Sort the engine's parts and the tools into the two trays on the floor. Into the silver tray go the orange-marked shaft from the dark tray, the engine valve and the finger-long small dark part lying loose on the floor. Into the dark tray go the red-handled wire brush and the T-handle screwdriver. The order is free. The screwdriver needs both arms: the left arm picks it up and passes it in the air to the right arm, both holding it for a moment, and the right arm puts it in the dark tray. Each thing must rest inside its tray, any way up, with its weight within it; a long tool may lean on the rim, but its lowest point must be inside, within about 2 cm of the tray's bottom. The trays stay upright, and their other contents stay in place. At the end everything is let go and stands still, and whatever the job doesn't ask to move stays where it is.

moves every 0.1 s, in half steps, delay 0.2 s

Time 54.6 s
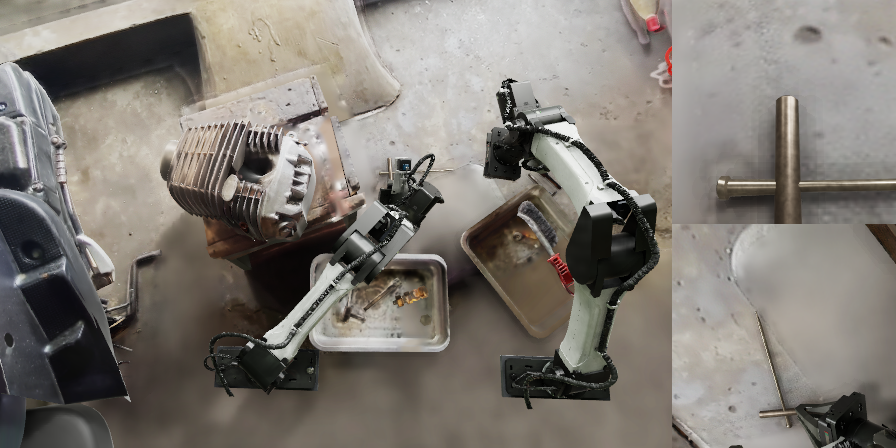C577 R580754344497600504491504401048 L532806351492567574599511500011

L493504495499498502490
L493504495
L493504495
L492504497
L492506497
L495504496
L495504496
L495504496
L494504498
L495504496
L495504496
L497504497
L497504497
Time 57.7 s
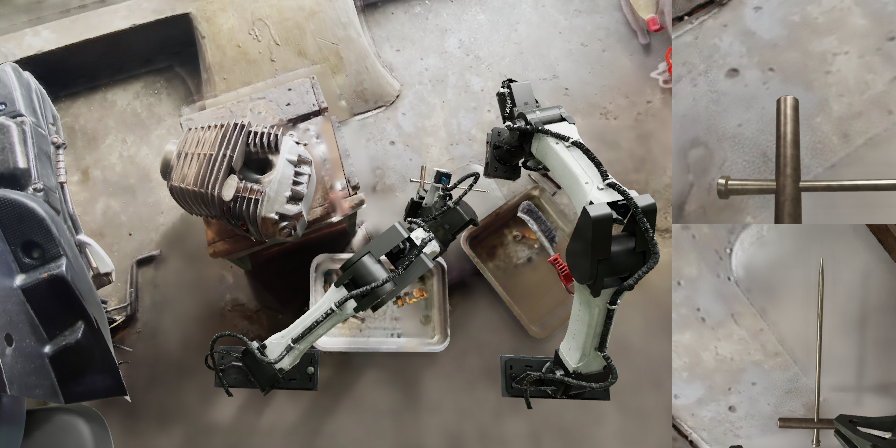C577 R580754344497600504491504401048 L548785337501564577597519483011

L544384531523502478490
L539402527520500480490
L529430519514500484490
L516462510507500492490
L507488505
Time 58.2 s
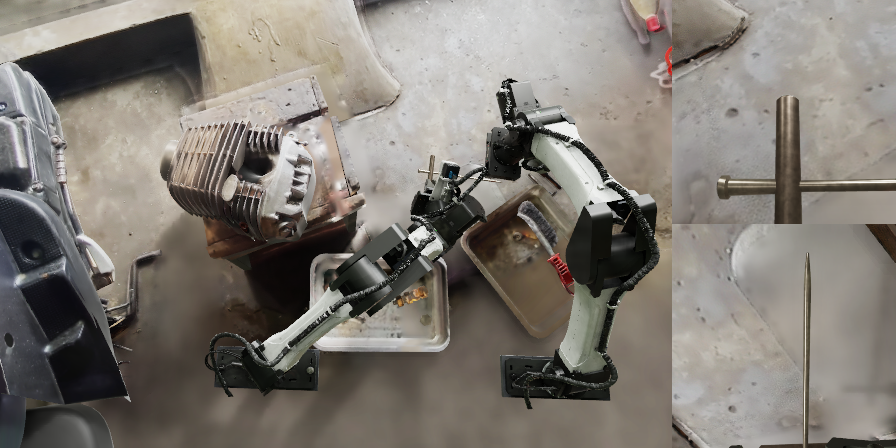C577 R580754344497600504491504401048 L552773340505558582598515484011

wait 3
R497516501
R496534505
R493564508
R492590505500498500500
R493590502
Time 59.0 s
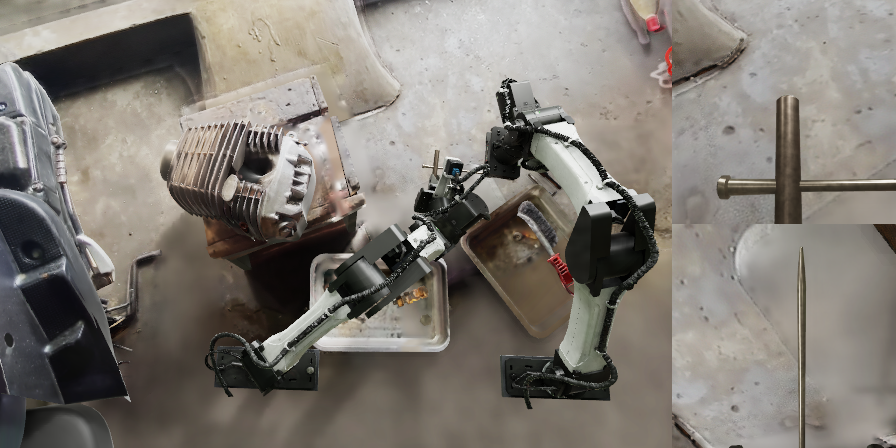C577 R580756345497600506491505401048 L554769341506555583598513484011

R492578497
R492558499 L498504499
R492546499 L499506497
R492534493 L499506497
R494526487 L498504499
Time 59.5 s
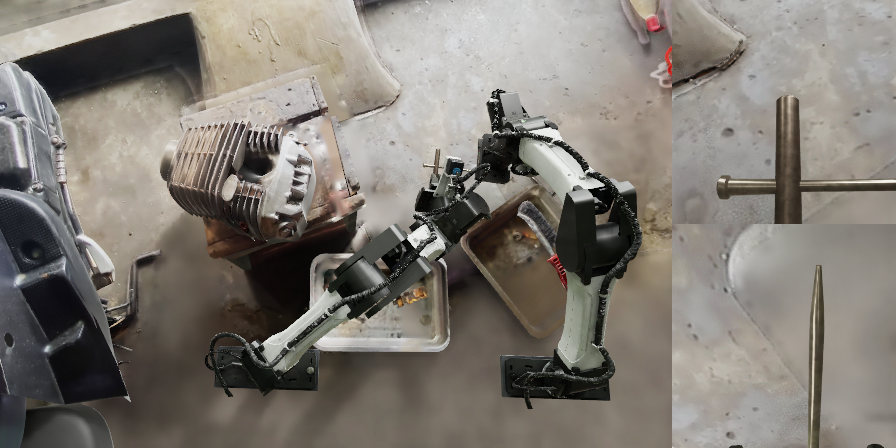C577 R580769347496600506491506401048 L554769341507555583598512484011

R495520483 L498504499
R494518481
R495518479
R495518479494498500500
R495514483
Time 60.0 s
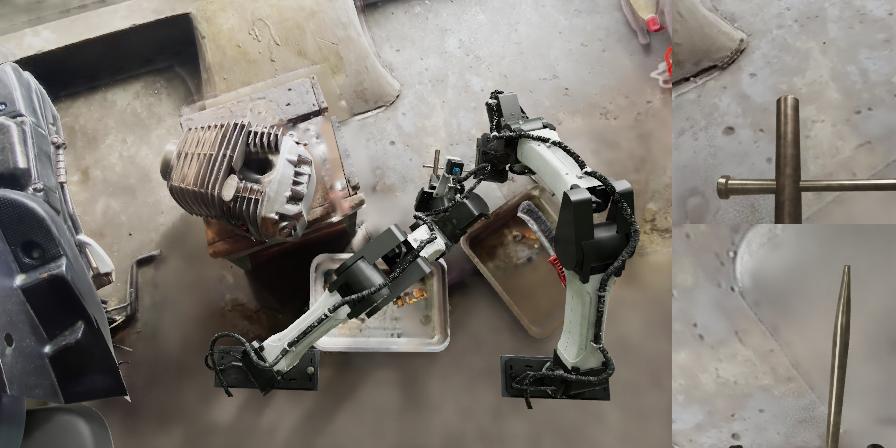C577 R580770348496600508491507401048 L554769341506556583598513484011

R496508492
R499506496
R501504496
R501504498
hold
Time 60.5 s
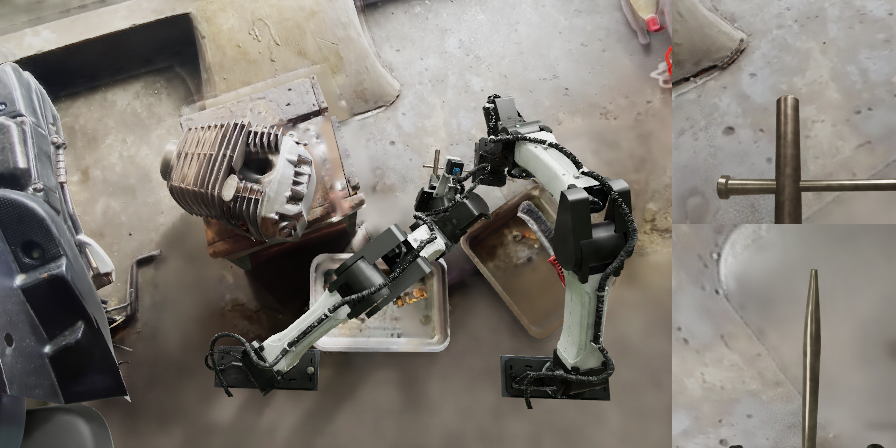C577 R579772346496600506492505400048 L554769341506556583598513484011

hold
hold
hold
hold
R500498500500500500460
R499498502500500500460
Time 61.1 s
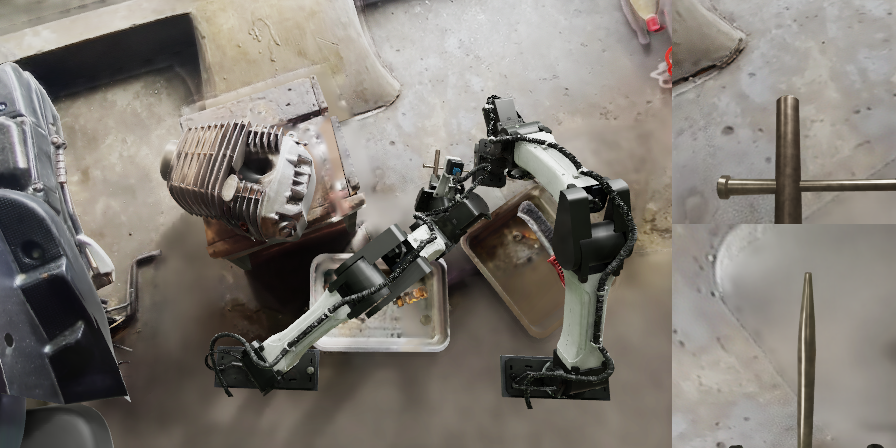C577 R579773346497600505492505400048 L554769341507556583598513484011

R499498502500500500473
R500498500500500500493
hold
hold
hold
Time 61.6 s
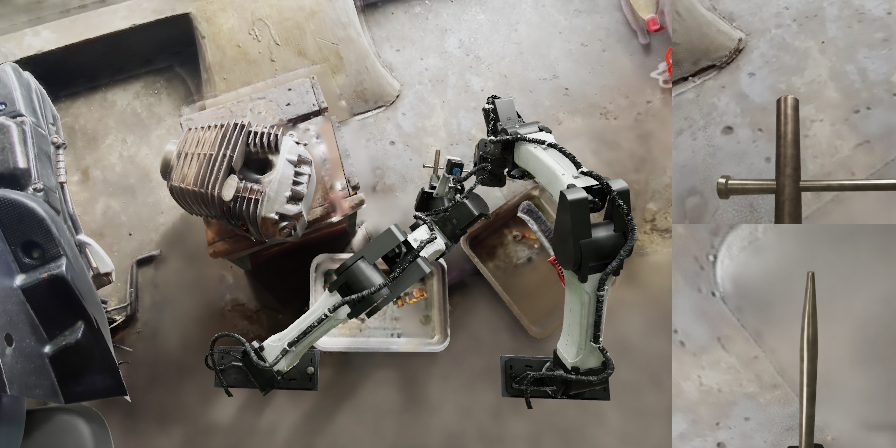C577 R579773346497600505492505400004 L554769341507556583598513484011

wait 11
L500502500500500500524
L500500500500500500524
L500502500500500500521
hold
L493486489
L488472481
L478436486498500499500
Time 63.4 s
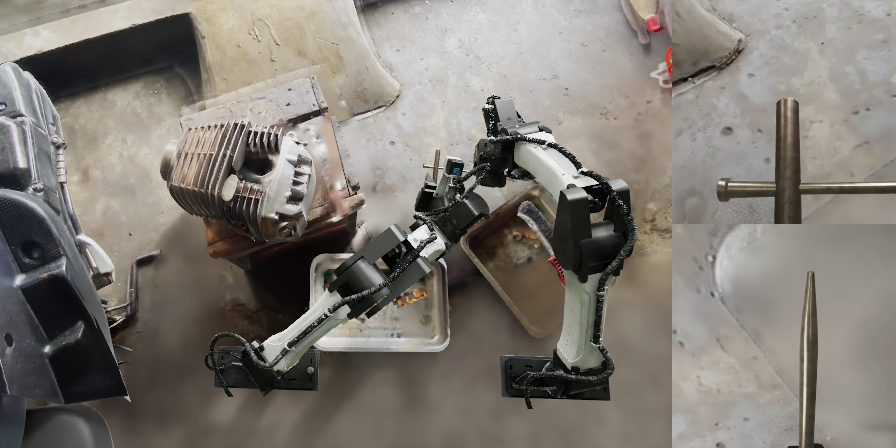C577 R579773345497600505492505400004 L554769341507556583598512484036

L481392500
R518498504502504501497 L475352529499498491500
R538498505501506498497 L463338548495496492500
R562500495501492496497 L438348560487494495500
R578504484502476494497 L425358560483494500500
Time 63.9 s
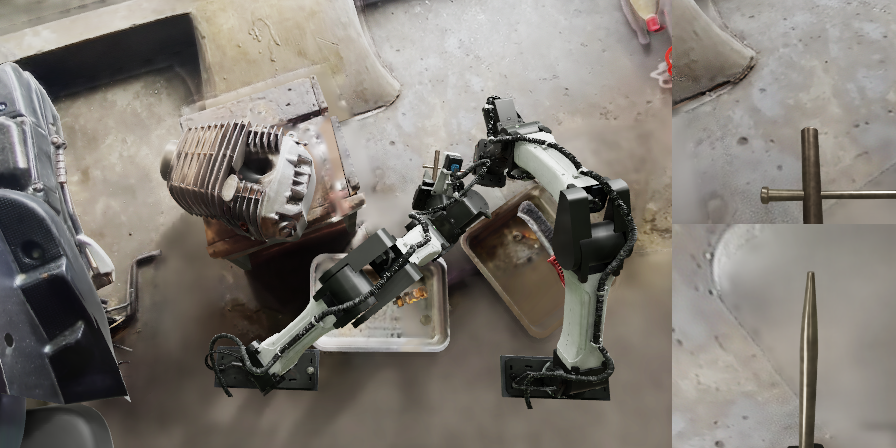C577 R579773345496600505492504400004 L551754341508554583598509484036

R584506467502450490497 L424362547480498501500
R577494468508430490497 L425358530480500501500
R560478475516412491497 L420358516481502500500
R555468482520402490497 L413356505481502500500
R551468482521396489497 L403360491481502500500
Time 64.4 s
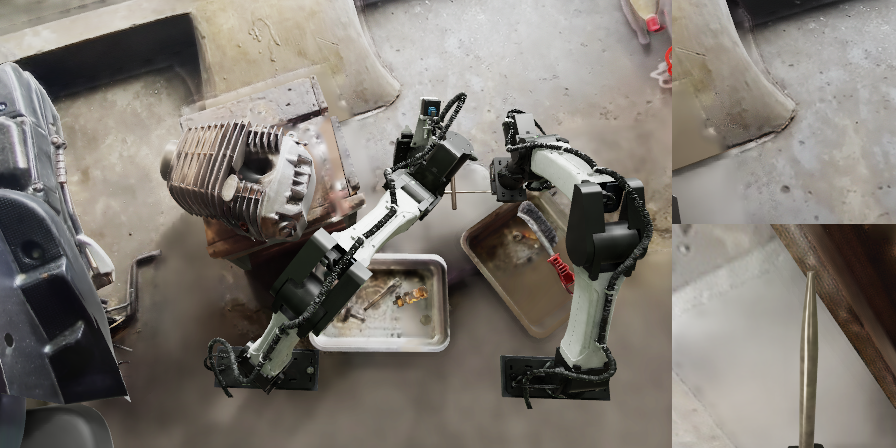C577 R591780334498600495512495401004 L536724354505557582600502492036

R554474479519394488497 L401362481482502498500
R554480473516394486497 L407380469484502498500
R552482468514394486497 L418396462484502498500
R551484465513392488497 L441430462485504501500
R550486463513392488497 L462454465487506502500
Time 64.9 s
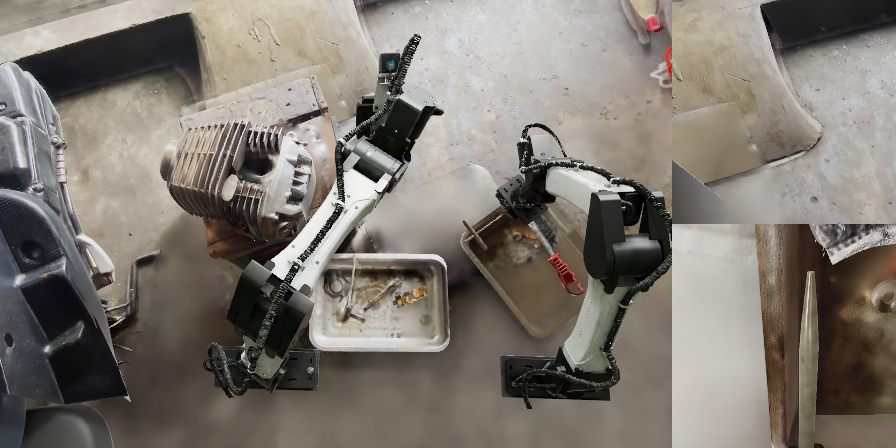C577 R597781321501600496566496425004 L516695355505560580600497496036

R550490463510392489497 L480480474488508504500
R548494460510392489497 L490488480490506503500
R547498459509392488497 L496486488493506502500
R545504457509392488497 L497482490496504501500
R545512459508394490497 L496480492
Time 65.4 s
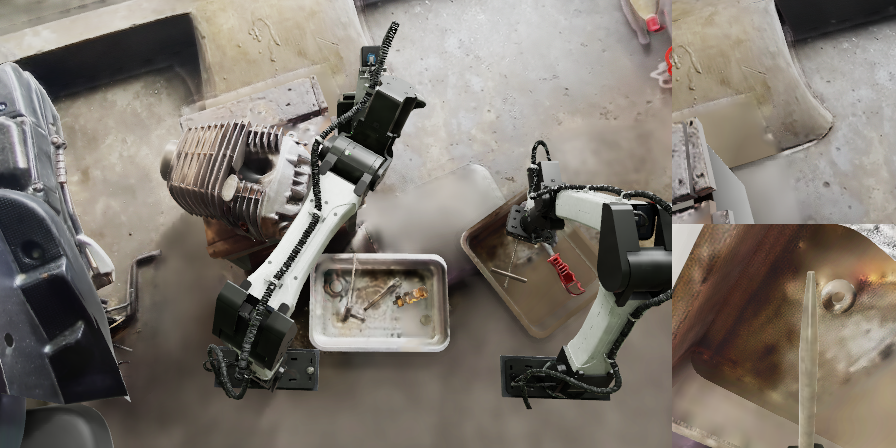C577 R602783305503600495598496479004 L510689352504564577600497496036

R544520461506396489497 L496480492
R539540474508412490497 L496484494
R534556487510426491497 L498488495
R529572502510452491497 L497492497
R525584501507472492497 L499492497
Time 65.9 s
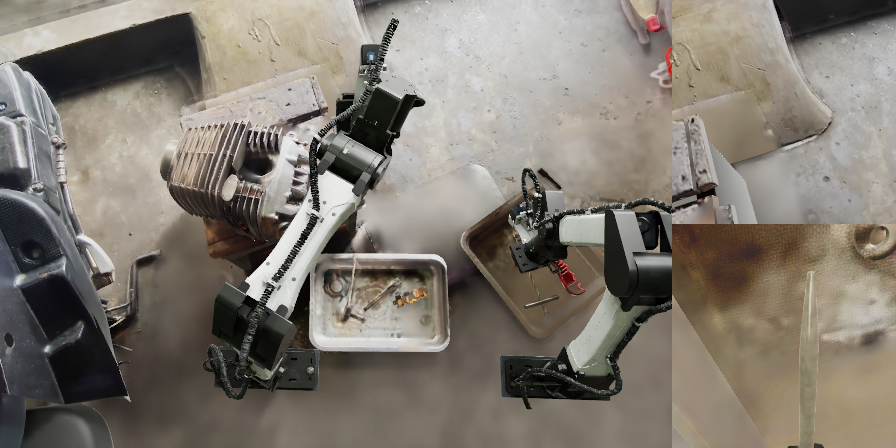C577 R607789291505600495593497538004 L510688351505565576600498495036

R522568504507486492497 L500494500
R521550512512492491497 L500496500
R520524520512496491497
R520510520512498491497
R522502516508498490497
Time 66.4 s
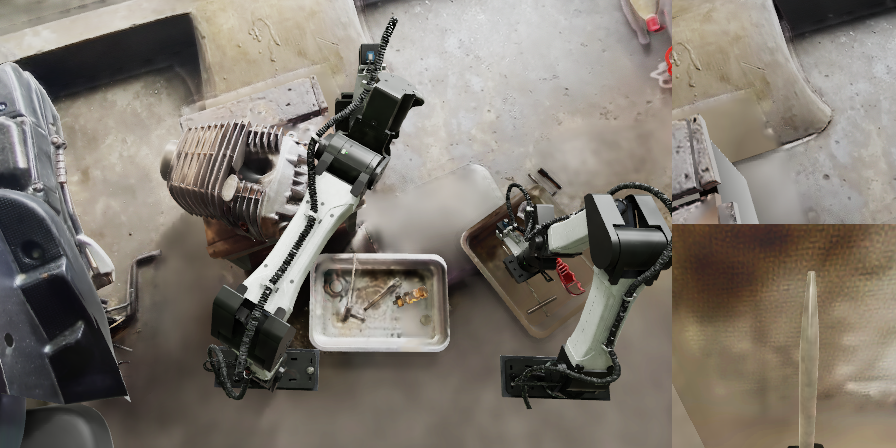C577 R608803288505600496586497552004 L510687351506565576600497495036

R521502512505498491497
R521500507505498491497
R521500507505500491497
R517500506503500492497
R513500500
